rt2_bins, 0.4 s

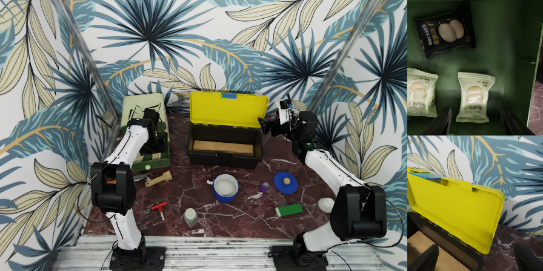R 486 -229 277, 88 41 -25, 42 -91 0, 89. L 400 274 134, 19 2 -98, 15 -99 0, 57. Camera -102 68 904, 61 -2 -79, -1 -100 1

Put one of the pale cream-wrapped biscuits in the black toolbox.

0 128 128 128 128 128 128 0 123 128 99 128 127 129 90
